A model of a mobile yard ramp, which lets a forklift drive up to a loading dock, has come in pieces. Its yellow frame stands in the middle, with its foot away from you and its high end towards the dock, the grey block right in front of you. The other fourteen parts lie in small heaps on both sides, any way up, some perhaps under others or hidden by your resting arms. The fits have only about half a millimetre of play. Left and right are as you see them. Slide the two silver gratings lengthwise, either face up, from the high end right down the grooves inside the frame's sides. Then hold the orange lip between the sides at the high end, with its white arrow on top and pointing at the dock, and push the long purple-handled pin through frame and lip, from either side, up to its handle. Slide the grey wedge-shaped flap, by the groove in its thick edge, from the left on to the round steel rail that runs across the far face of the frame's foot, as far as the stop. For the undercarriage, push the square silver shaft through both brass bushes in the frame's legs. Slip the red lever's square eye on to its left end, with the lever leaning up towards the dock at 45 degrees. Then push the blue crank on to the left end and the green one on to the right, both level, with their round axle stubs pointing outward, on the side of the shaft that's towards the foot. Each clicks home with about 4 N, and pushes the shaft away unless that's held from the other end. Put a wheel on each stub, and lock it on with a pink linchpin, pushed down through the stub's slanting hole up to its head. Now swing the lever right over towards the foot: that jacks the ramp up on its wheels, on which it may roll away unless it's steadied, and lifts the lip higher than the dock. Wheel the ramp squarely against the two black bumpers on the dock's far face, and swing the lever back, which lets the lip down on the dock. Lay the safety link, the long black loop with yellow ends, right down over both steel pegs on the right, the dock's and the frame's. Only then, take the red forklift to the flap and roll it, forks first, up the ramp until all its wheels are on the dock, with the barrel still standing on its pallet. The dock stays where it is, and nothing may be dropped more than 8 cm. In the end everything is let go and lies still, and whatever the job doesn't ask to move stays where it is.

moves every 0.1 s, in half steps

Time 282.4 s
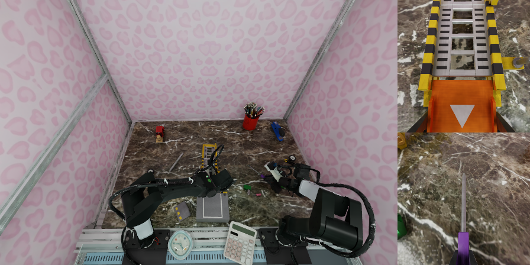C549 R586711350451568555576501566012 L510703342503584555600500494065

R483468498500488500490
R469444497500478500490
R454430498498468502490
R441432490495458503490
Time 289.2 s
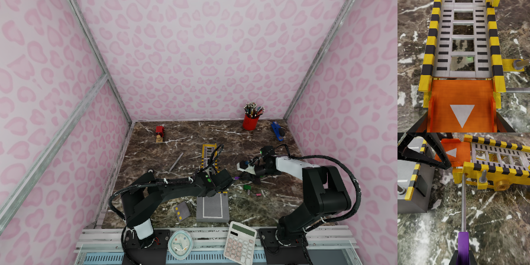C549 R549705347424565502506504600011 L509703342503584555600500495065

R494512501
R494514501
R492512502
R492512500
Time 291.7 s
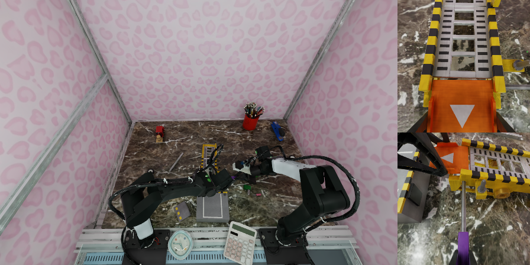C549 R544706348424565504507502600011 L509703342503584555600500495065

R501502496
R501502496
R503502495
R495502497500500498506 L500502500500500498514
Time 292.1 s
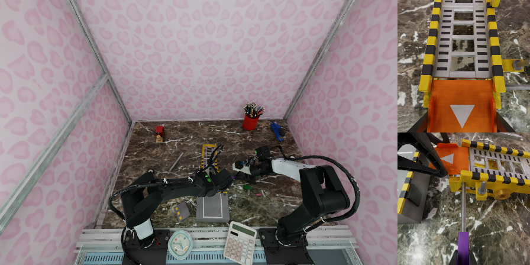C549 R544706348424565504507502600011 L509703342503584555600500495066

R489502496500502500500
R481502496500502500509 L498502500500500500496
R479502496 L487506497499498506487
R477500499 L489504496499498504492
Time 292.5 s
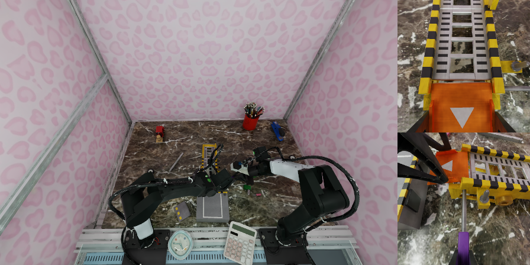C549 R541706348424564504507502600012 L510703343504583555600498495065

R475500499 L493504497
R469498499 L493504497
R467498501 L495506497
R471498500 L497508497497500497500
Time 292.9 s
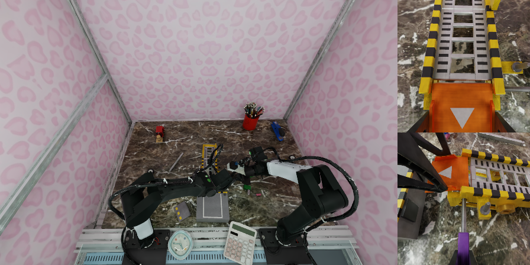C549 R537706348424565505507501600012 L510703342504583556600499495065

R471500500 L497508497
R471500500 L498510498499500494500
R472500502 L500512498496500493500
R472502502 L500512500496500493500
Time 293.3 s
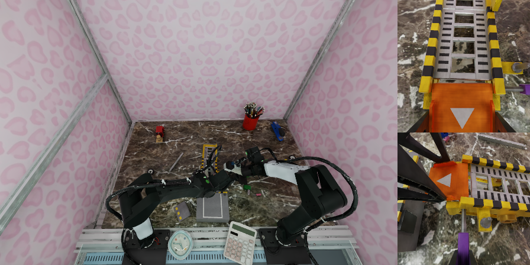C549 R533706348424565505507501600012 L509703342506582557600497494065

R470502502 L502512500495500495500
R476502503 L503512497495500495500
R479502505 L505510497495500495500
R480502504 L503510497495500497500
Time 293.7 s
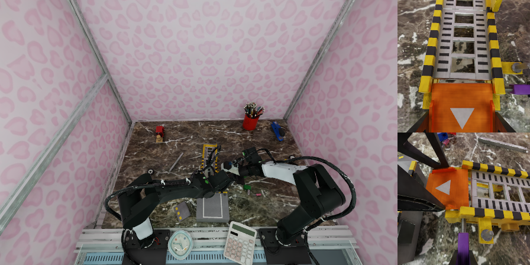C549 R530706348424564505507501600012 L509703342506582557600496494065

R479500505 L503510497
R477500505 L503510497
R475500506 L503508497
R471500506 L504508499
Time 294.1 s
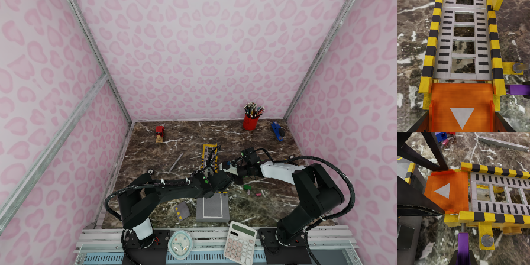C549 R528706348424565505508502600012 L509703342507583556600496494065

R473498506 L504506499
R475498507 L506504499
R477496507 L506504499
R477496507 L504504499
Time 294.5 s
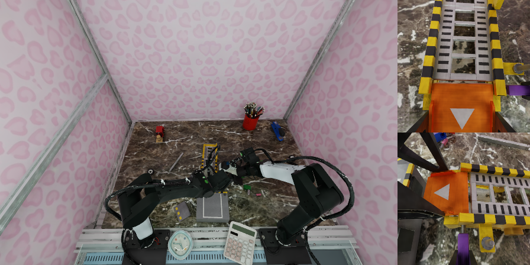C549 R528707348425566505509503600012 L509704342507583555600496494065

R477496509 L504504501
R479496509 L504504501
R481496508 L504502501
R483496508 L504502501
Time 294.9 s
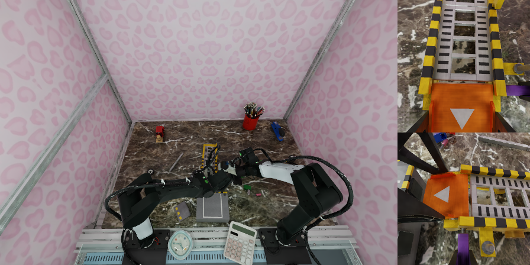C549 R527707348425566504509503600012 L509704342507583555600496494065

R485496507 L504502501
R487496507 L504502501
R492496508 L502502502
R493496508
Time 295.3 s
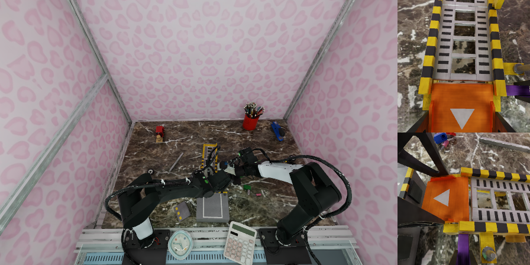C549 R526707348424565504508503600012 L509704342507583555600495494065

R495496507
R495496507
R495496507
R495496507 L504502501
R495496507
R495496507
R497496507
R497496507
R497494507
R497496507
R497496507 L502502500500500500509
R497496507 L500500500500502500509
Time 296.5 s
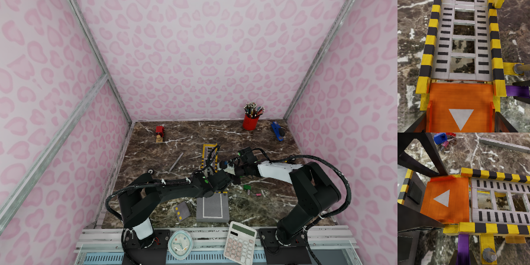C549 R525707348424565504508503600012 L509704342508583555600494495071

R497496505 L498498498500502502506
R499496504 L493500497
R499496504 L495498495
R499496504 L494496493
R499496504 L494492491
R499496504 L494488489
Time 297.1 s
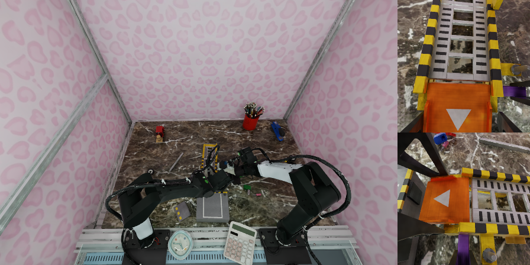C549 R525707348424565504508503600012 L510704342508583555600493496074

R499496504 L493480485499504504500
R499498504 L492474481501504506500
L484466475501506506500
L475456471501510506500
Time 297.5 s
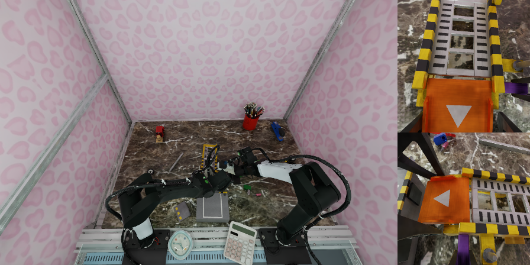C549 R525706348424565504508503600012 L509704341508584554600493496074

L450450466500518508500
L424450463500524510500
L402460464500532518500
L386474467499538525500
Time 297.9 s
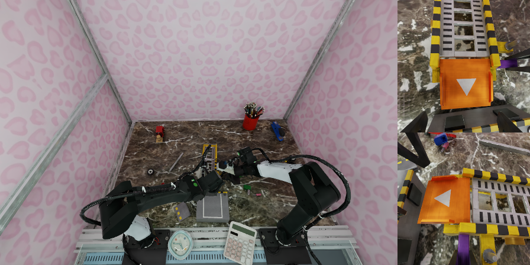C549 R525706348424565504507503600012 L504698335518585550598487486074

R503500503 L394486476500534529500
L393492470501540531500
L394496464499548531500
L407498469500540529500
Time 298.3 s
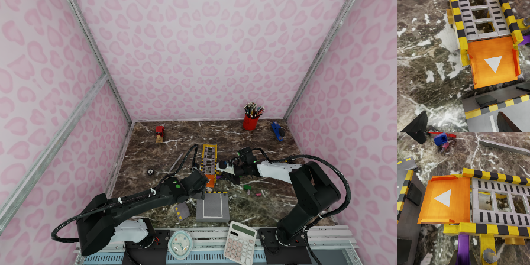C549 R525706348424565504507503600012 L491698331523587544595489471074

L411502466500544529517
L415508459499550531517
L409516450495556532510
L411516448495558532500
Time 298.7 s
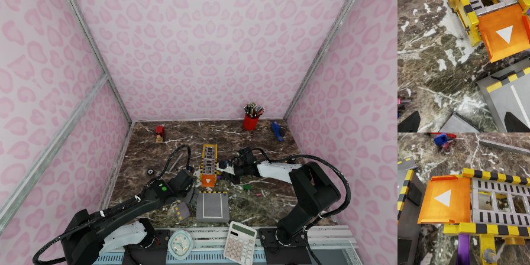C549 R525706348424565504507503600012 L483698327527589537588492453090

L426522444495562532500
L433530439493564532500
L447536436493564532500
L456534438492562530500
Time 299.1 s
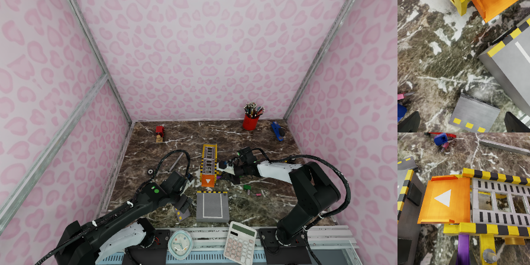C549 R525706348424565504507502600012 L477702320529592526573496432090

L465526450495548526500
L471522459497540523500
L476522464498534521500
L476522466498532521500
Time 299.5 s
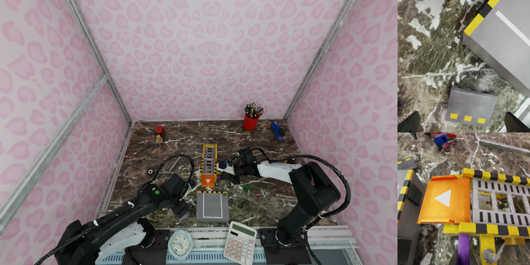C549 R525706348424565504507502600012 L477705316530594519561496421090

L477520468498528521500
L475514479500522518500
L475512481502518518500
L477514480502518518500
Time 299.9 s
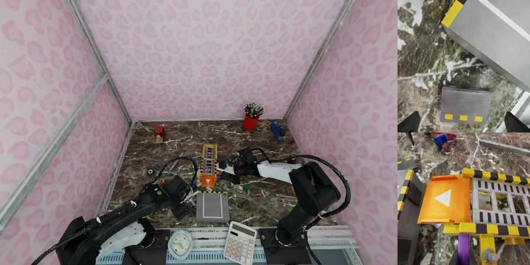C549 R525706348424565504507502600012 L478707313529595514555496416090

L479516480502518518500
L482514483501518516500
L479510488503514516500
L478504493505512513500
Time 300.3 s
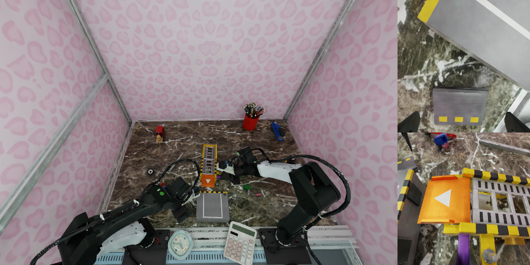C549 R525706348424565504507502600012 L479708311528595511551495414090

L474502493505510513500
L474504495505508513500
L472502496505508513500
L472502496505508513500
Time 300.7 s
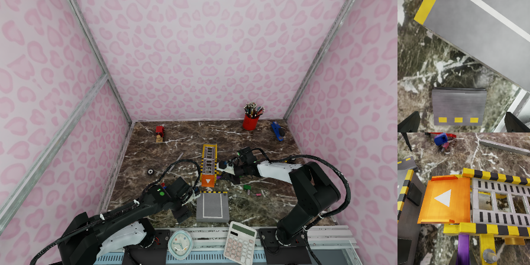C549 R525706348424565504507502600012 L479708311528595511549496413090

L472502496505506513500
L476504495505504511500
L481504498502502510500
L489504498501500506500
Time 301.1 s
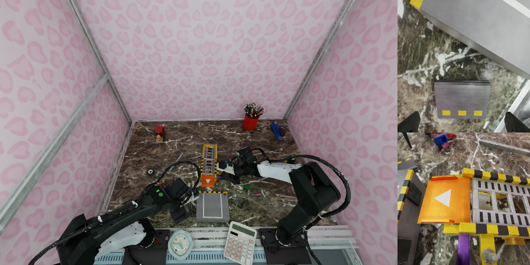C549 R525706348424565504507502600012 L476709311524596512547500412090

L496500501
L500500500
hold
hold
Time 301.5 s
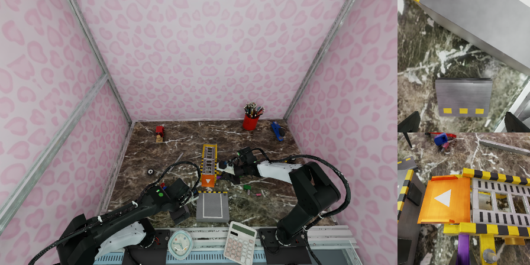C549 R525706348424565504507502600012 L475709311523597513547501412090

hold
L507510505
L513520505500502498500
L516528507
L518528508
L517524511503500493500
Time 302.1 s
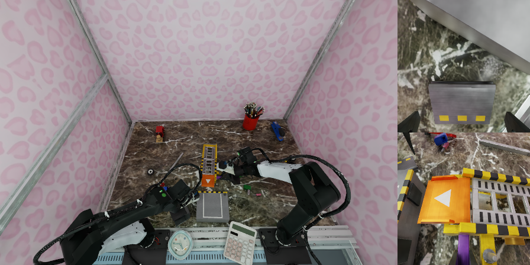C549 R525706348424565504507502600012 L475714310521597511546500411090

L517520511505500493500
L517516513505500493500
L517516511503500493500
L516512509
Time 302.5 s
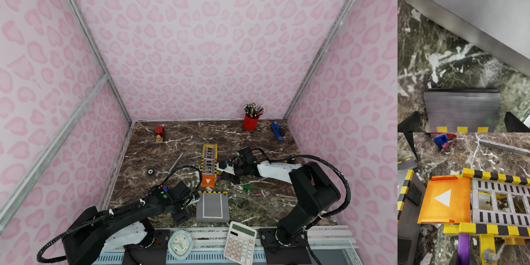C549 R525706348424565504507502600012 L476717311522597512546500411090

L514510509
L514506507
L511504506
L511502506
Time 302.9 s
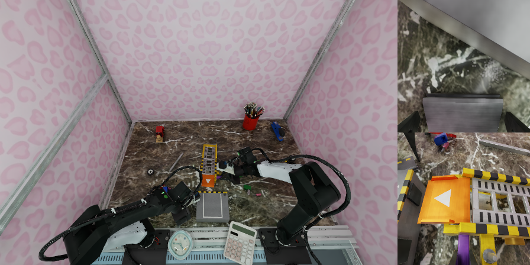C549 R525706348424565504507502600012 L477718311523597512546501411090

L509502504
L509502504
L507502503
L507500503
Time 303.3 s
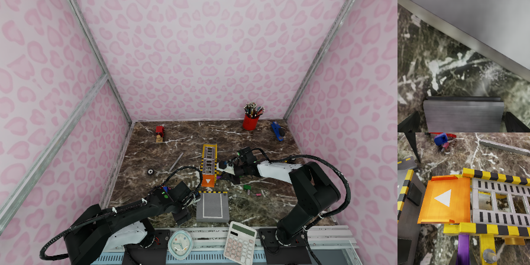C549 R525706348424565504507502600012 L477718312523596513546501411090

L504500501
L504500499500500498471
L502500500498500498471
L502500498498500500484
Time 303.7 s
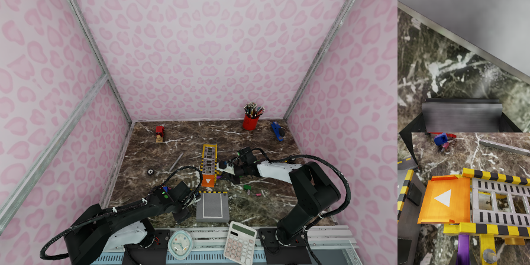C549 R525706348424565504507502600012 L478718312524596513546500411075

L502500500498500500488
L502500498498500500488
L502500500498500500488
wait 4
L502490500
L502484500
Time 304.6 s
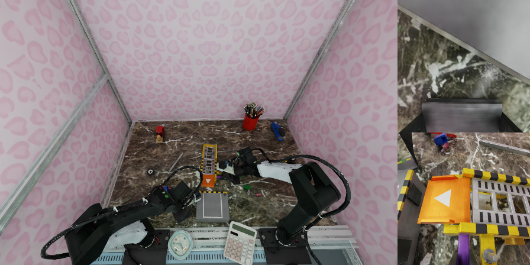C549 R525706348424565504507502600012 L478718312524596513546500411075

L500478498
L498470500
L499460504
L501454506
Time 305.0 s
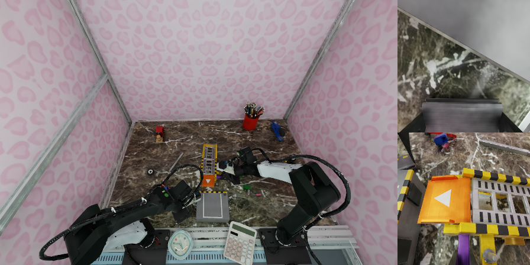C549 R525706348424565504507502600012 L478715311524597510545498411075

L501464506
L498476502
L497486503
L497486505
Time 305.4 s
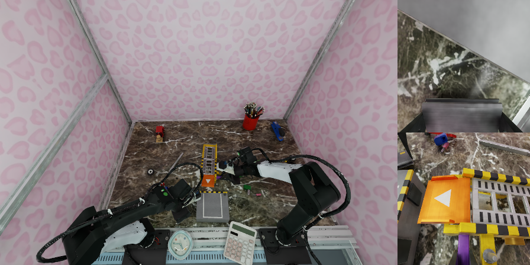C549 R525706348424565504507502600012 L478713311523597510545498411075

L500486508506498499490
L502486508506498499490
L502486508506500499490
L502490508
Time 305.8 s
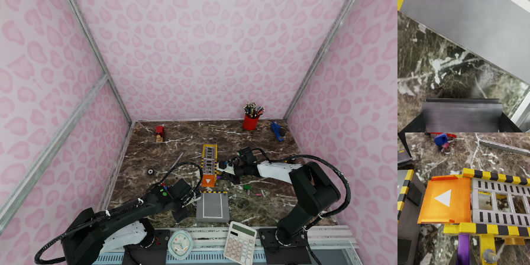C549 R525706348424565504507502600012 L478712311525596511546498411075

L499496506
L497500505
L497502503
hold
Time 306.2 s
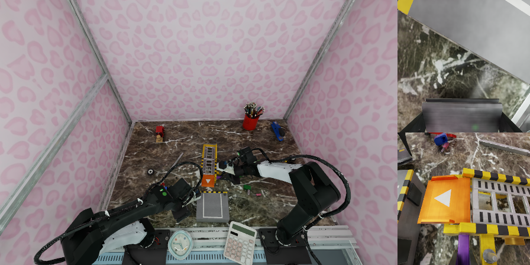C549 R525706348424565504507502600012 L478711312524596512546500411075

hold
hold
hold
L485486507
L468472515500504500490
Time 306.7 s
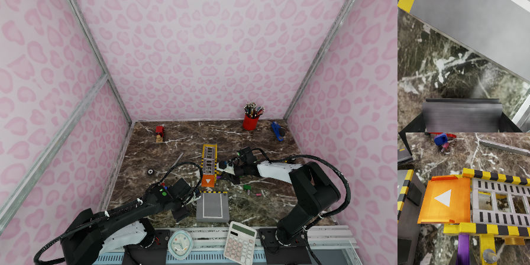C549 R525706348424565504507502600012 L477711312523596513546500411075

L441454529500510500490
L423442533500518498490
L418452526496524501490
L421466515494532501490
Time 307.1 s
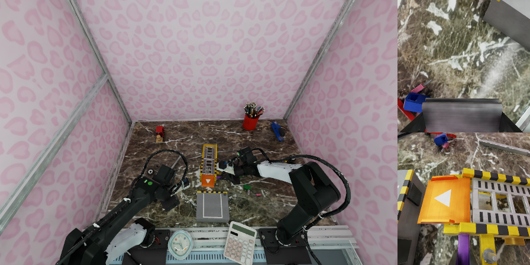C549 R525706348424565504507502600012 L464702322522596517549504413075

L430478507492538500490
L454488498491534498490
L458494503493534495490
L455502508494534493490
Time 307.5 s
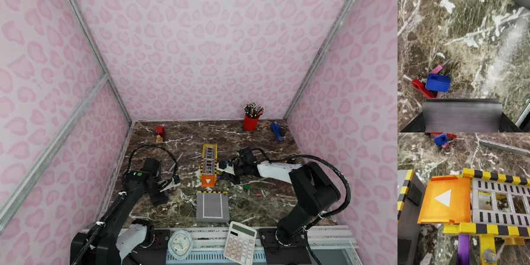C549 R525706348424565504507502600012 L453700325521597512541503409075

L439502521496530493490
L459502517498526492490
L465508518500530492490
L461516519500528490490
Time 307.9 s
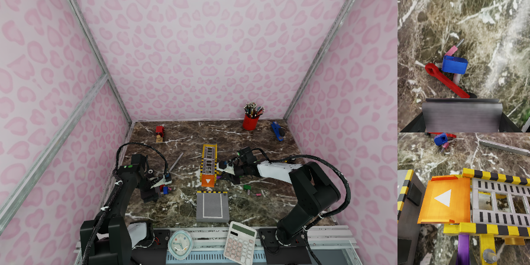C549 R525706348424565504507502600012 L442701329521597509534501406075

L447524528500526490490
L460520523500522492490
L465526526504524491490
L467534526504522491490
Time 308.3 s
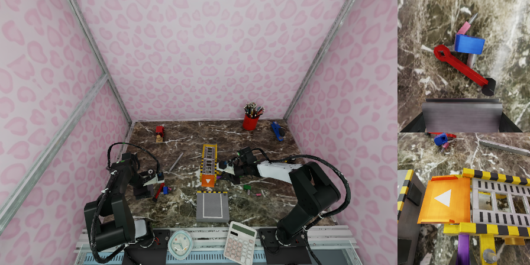C549 R525706348424565504507502600012 L433705333522597506527500404075

L463540527502518491490
L472534522504514491490
L483530518505514493490
L489528515505510493490
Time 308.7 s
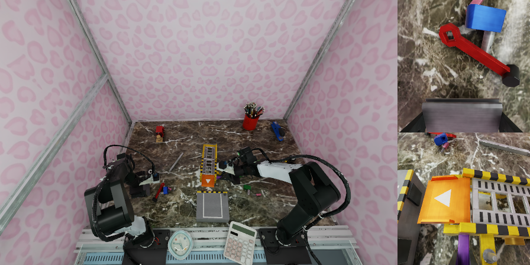C549 R525706348424565504507502600012 L427711336523597505522500402075

L494528510502508491490
L495526507502506491490
L499522504500506492490
L502520502500504490490
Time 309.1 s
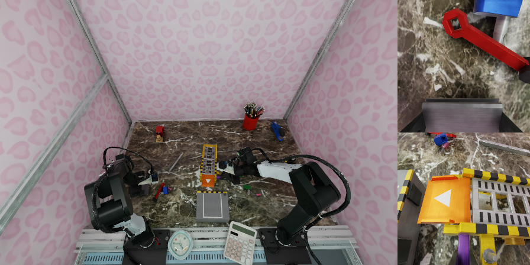C549 R525706348424565504507502600012 L424714338523597506519502402075

L506520499498502490490
L507520496498502490490
L509522496498502490490
L511520494498502490490
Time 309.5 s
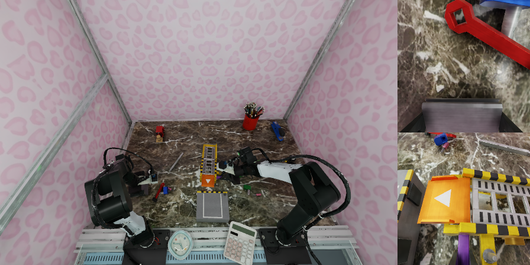C549 R525706348424565504507502600012 L423716339522597506518502402075

L512516489498500490490
L515512486496500491490
L517512484495500489490
L519512482494500489490
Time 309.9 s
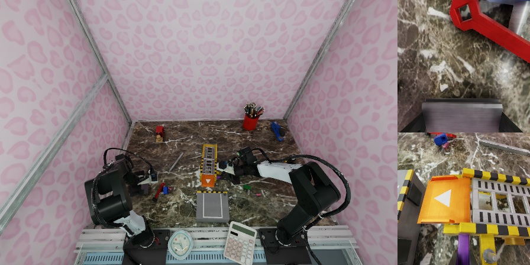C549 R525706348424565504507502600012 L422716340522597508518504402075

L519512482494500489490
L519512482494500489490
L515508484496500491490
L510504490496500493490
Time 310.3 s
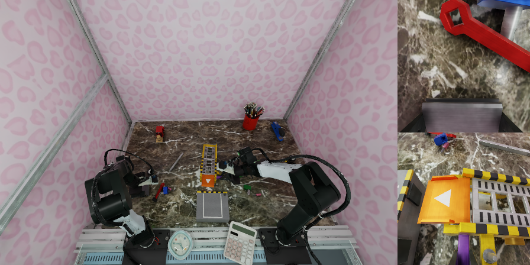C549 R525706348424565504507502600012 L424718338525597506518501402075

L507500494
L505500495
L505500495
L503500495
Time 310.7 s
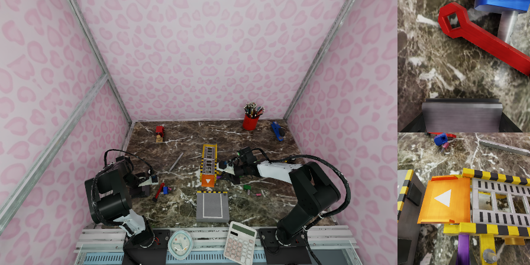C549 R525706348424565504507502600012 L425718338527596505518501402075

hold
hold
hold
hold
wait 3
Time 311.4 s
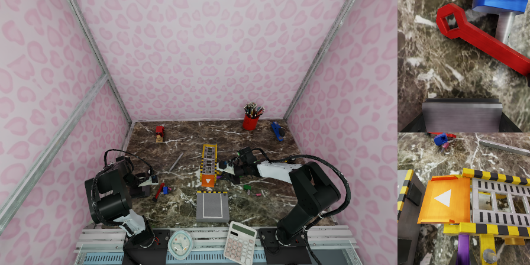C549 R525706348424565504507502600012 L425718338527596505518500402075

L498500500500500502515
L498500500500500500515
L498500500500500502512
hold
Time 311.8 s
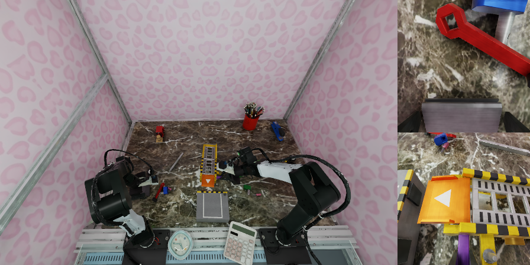C549 R525706348424565504507502600012 L425718337527596505518500402088

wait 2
L496496501
L496492501
L496484499
L496476501
L492464502
L489454506502498502500
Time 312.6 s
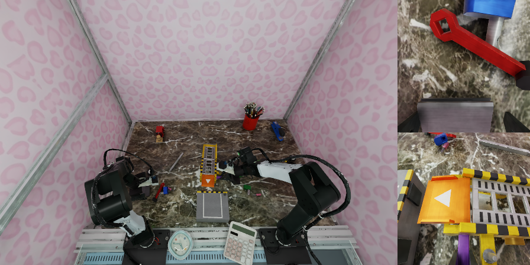C549 R525706348424565504507502600012 L425716336528596503518498402088

L488450511501492504500
L490452510497486505500
L493464506491474506500
L493472504488462509500
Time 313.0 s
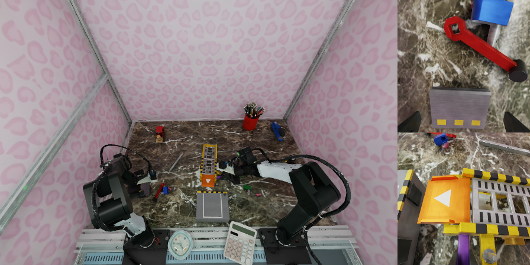C549 R525706348424565504507502600012 L425711337527596503525496403088

L491480504484452512500
L489484506483448514500
L488484511483446516500
L486486511483444518500
